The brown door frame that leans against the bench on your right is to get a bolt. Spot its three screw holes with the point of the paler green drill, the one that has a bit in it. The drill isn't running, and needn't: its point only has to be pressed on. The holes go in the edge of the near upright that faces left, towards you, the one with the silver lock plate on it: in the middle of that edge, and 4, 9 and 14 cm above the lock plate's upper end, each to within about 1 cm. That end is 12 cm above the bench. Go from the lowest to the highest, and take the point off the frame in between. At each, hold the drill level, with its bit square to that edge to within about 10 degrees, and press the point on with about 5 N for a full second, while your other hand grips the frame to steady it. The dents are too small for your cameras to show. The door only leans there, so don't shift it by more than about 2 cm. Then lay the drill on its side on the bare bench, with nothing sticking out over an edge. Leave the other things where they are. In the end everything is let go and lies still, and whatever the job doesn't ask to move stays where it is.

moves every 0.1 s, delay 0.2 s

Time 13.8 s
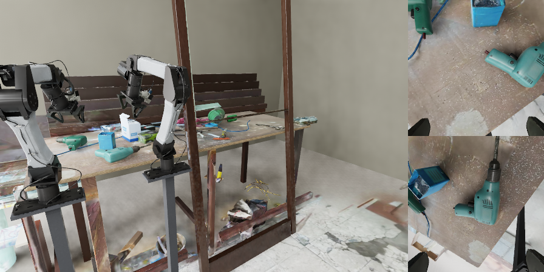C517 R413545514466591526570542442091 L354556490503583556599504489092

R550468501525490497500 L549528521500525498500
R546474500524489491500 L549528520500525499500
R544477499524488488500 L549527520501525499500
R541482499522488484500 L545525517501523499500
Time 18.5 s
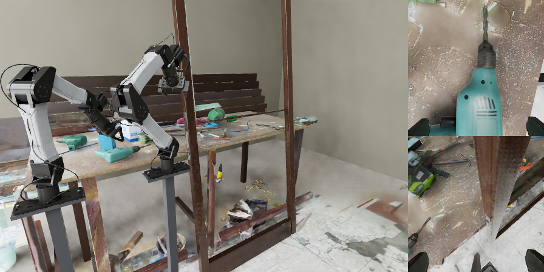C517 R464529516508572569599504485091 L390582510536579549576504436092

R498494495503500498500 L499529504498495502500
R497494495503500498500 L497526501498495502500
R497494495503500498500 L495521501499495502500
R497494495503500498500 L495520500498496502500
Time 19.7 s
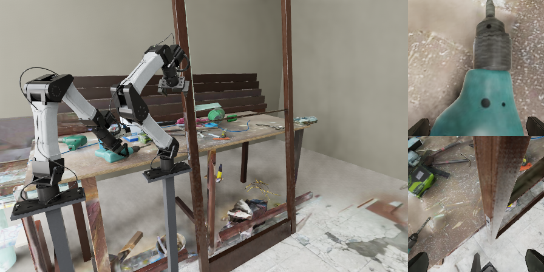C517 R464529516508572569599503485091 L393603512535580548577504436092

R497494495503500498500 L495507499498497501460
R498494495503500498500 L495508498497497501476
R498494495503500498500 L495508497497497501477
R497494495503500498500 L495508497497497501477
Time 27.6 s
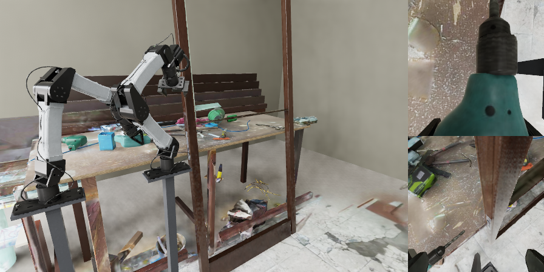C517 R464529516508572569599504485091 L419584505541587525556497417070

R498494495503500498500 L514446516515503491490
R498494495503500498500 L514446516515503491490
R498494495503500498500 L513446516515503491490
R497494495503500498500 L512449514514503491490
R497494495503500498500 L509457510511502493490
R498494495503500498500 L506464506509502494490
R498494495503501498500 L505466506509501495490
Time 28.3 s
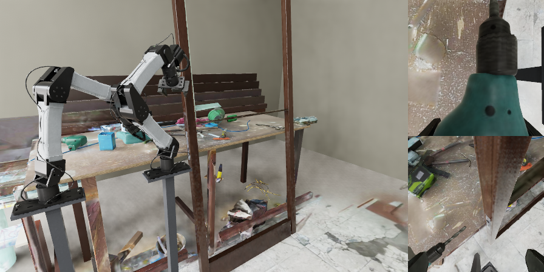C517 R464529516508572569599503485091 L421579508545584529555500417070

R498494495503500498500 L505467506509501495490
R498494495503501498500 L505467506509501495490
R498494495503500498500 L505467506508501495490
R499494494503501498500 L505467506508501495490
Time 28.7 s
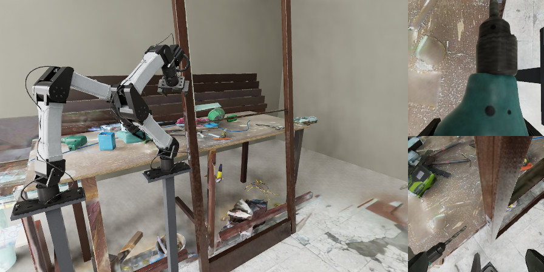C517 R464529516508572569599504485091 L421579508545584529555500417070

R499494495503501498500 L505467506509501495490
R498494495503500498500 L505467506509501495490
R497494495503500498500 L505467506508501495490
R497494495503500498500 L505467506508501495490
R498494495503500498500 L505467506509501495490
R498494494503501498500 L505467506509501495490
R498494495503500498500 L505467506508501495490
R498494495503500498500 L505467506508501495490
R498494495503500498500 L505467506509501495490
R497494495503500498500 L505467506509501495490
R497494495503500498500 L505467506508501495490
R498494495503500498500 L505467506508501495490
R498494495503501498500 L505467506509501495490
R498494495503500498500 L505467506509501495490
R499494494503501498500 L505467506508501495490
R499494495503501498500 L505467506508501495490
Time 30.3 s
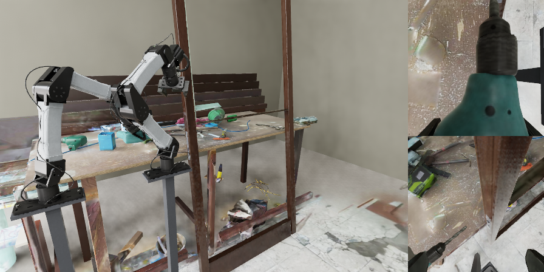C517 R464529516508572569599504485091 L421579508545584529555500417070

R498494495503500498500 L505467506509501495490
R497494495503500498500 L505467506509501495490
R497494495503500498500 L505466506508501495490
R498494495503500498500 L505466506508501495490
R498494494503500498500 L505466506509501495490
R498494495503500498500 L505466506508501495490
R497494495503500498500 L505466505508501495490
R497494495503500498500 L505466506508501495490
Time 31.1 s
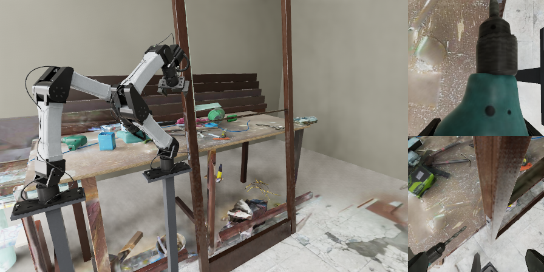C517 R464529516508572569599504485091 L421578508545584529555500417070

R498494495503500498500 L505466506508501495490
R498494495503500498500 L505467506508501495490
R498494495503500498500 L505467505508501495490
R497494495503500498500 L505467505508501495490
R497494495503500498500 L504467505508501495490
R498494495503500498500 L504467505508501495490
R498494495503500498500 L505467505508501495490
R498494495503500498500 L505467505508501495490
R497494495503500498500 L505467505508501495490
R497494495503500498500 L505467505508501495490
R498494495503500498500 L504467505508501495490
R498494495503500498500 L504469505508501495490
R498494495503500498500 L503477503506501496490
R497494495503500498500 L502486502504501498490
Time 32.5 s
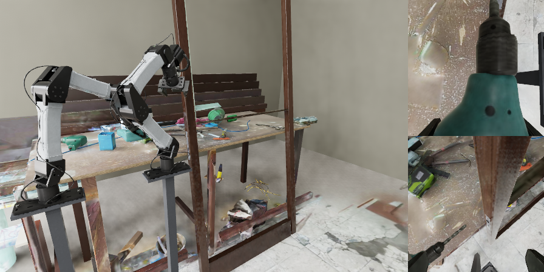C517 R464529516508572569599503485091 L422575508547582532555501417070

R497494495503500498500 L502491502
R498494495503500498500 L501492503
R498494495503500498500 L501492503
R498494495503500498500 L501492503
R497494495503500498500 L501492503
R497494495503500498500 L501492503
R498494495503500498500 L501492503
R498494495503500498500 L501493502
R498494495503500498500 L501494502
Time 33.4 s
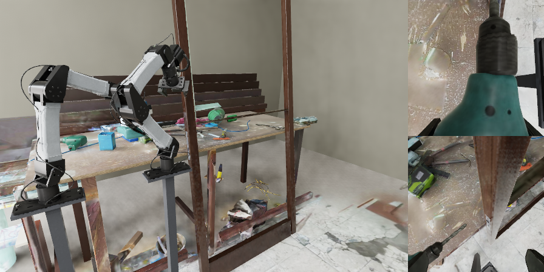C517 R464529516508572569599503485091 L422572508548581534554503416070

R497494495503500498500 L500495501
R497494495503500498500 L500496501
R498494495503500498500 L500497501
R498494495503500498500 L500497501
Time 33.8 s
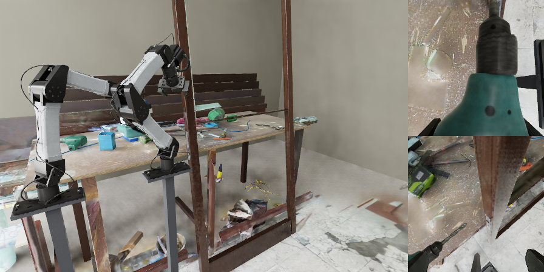C517 R464529516508572569599503485091 L422571509549580534554503416070

R499494497504499498500 L503497502
R500494500506497499500 L505497502
R504494507509494499500 L512498505
R505494514512489499500 L517500506499500501490
R507495522515483500500 L522504509
R508495527518479500500 L523512512496497503490
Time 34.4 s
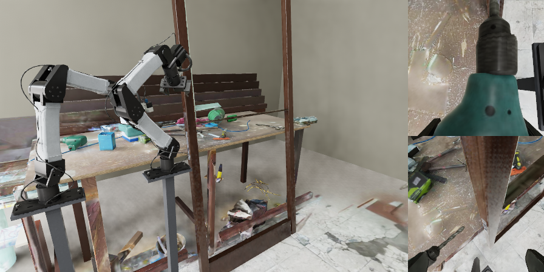C517 R467528517510568572598504482091 L424568509550579535553505415070

R507493530521476500500 L520524512494496504490
R506491530522476500500 L517530511493495506490
R505490529522477500500 L511528509493495506490
R505490527522479501500 L507523509494495505490
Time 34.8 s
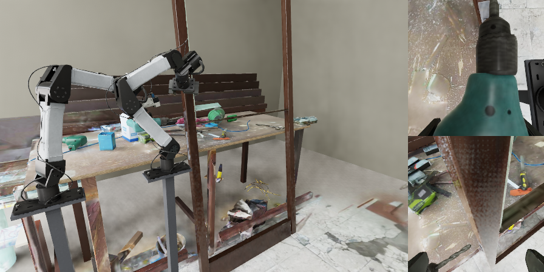C517 R474528525498558582600507497091 L433564511553577536551506414070

R501490525521479502500 L502519508496495504490
R497490523519480503500 L499519508497495504490
R491490520517479503500 L498520506496496504490
R486491517514480504500 L498521506496496504490
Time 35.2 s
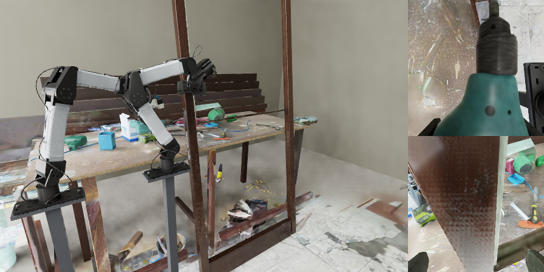C517 R480527535478539589598507521091 L436566512551579535551505414070

R485490512512483502500 L499521506496496504490
R486488509511486500500 L498521505496496504490
R487487507511488499500 L498521505496496504490
R488487507510490499500 L498521505496497504490
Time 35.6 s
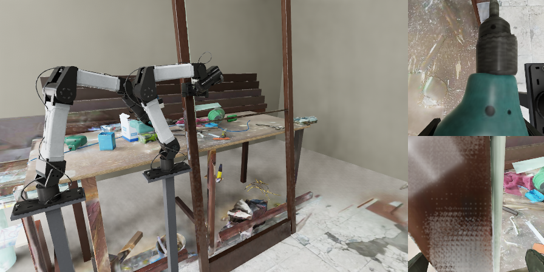C517 R479528540462531587593511536091 L436565513551578535552505414070

R490486505509492499500 L498521505496497504490
R491487503507493499500 L498521505496497504490
R492487503507493500500 L498521505496497504490
R493488501506494499460 L498521505496497504490
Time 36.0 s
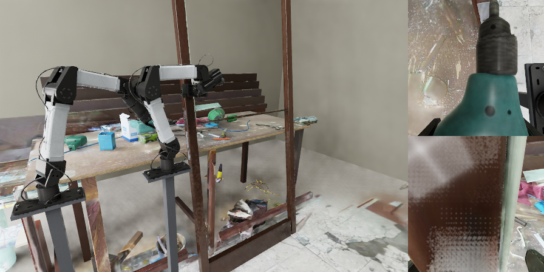C517 R478528543454526585589510545091 L436565513551578535552505415070

R494488498506496499460 L498519504496497504490
R497489497506498497460 L498515503497497503490
R502490498506499496467 L498513503497497503490
R501491498506499496467 L498513503498497503490
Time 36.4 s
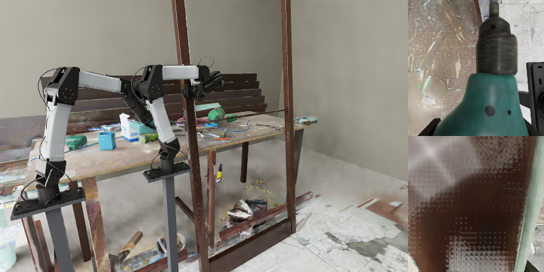C517 R475528543449524582586512550062 L436567513550580534552504415070

R502490498506500496467 L498513503498497503490
R501491498506500496490 L498513503498497503490
R501491498506500497490 L499513502498498502490
R501491498506500497490 L499513502497498502490
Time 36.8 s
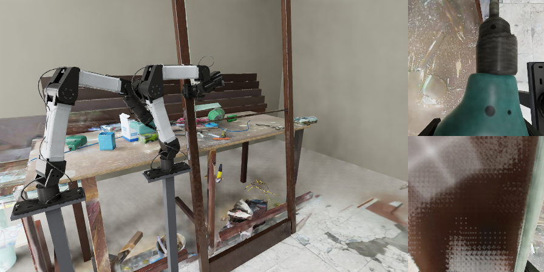C517 R475528543449525582586512550062 L436567513549580535552505415070

R501491498506500497490 L499513502497498502490
R501491498506500497490 L499513502497498502490
R501491498506500497490 L499513502498498502490
R501494498504500498490 L499513502498498502490
R500497499502500499490 L499512502498498502490
R500500499500500500490 L499512502498498502490
L499512502498498502490
L499512502498498502490
L499511502498498502490
L499511502498498502490
L499511502498498502490
L499510502498498502490
L499510502
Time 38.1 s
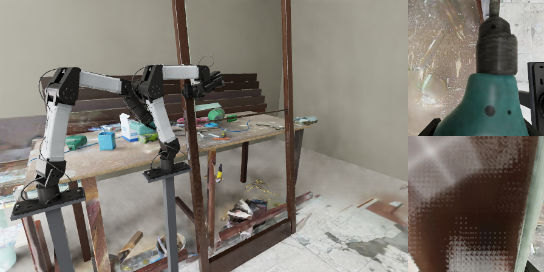C517 R475528543449525582586512550062 L436568513549580534553504415070

L499509502
L499506501
L499505501
L499505501
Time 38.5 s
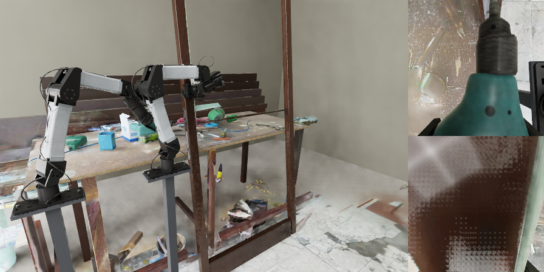C517 R475528543449525582586512550062 L436570514548581534553503416070

L498505500
L497505500
L497505500
L498505500
L498505500
L498505500
L498505500
L498505500
L498505499
L498504499
L498505499
L498504499
L498504499
L498504499
L498504499
L499504499
L499504499
L498504499
L498504499
L499504499
L499504499
L499504499
L499504499
L499504499
L498504499
L499504499
L499504499
L499504499
L499504499
L499504499
L499504499
L499504499
L499503499
L499503499
L499502499
L499502499
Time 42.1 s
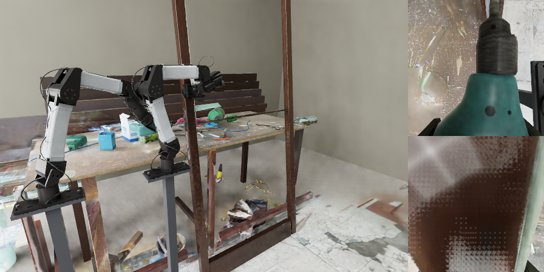C517 R475528543449525582586512550062 L436570514547581534554504416070

L499502499
L500501500
L502501501
L503501502
L505499503
L506496504
L508493504
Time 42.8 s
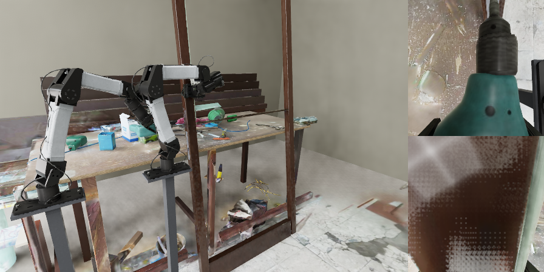C517 R475528543449525582586512550062 L436572514547582533554503416070

L509489505503501499490
L510486506503501498490
L511484507504501498490
L510482508504501498490
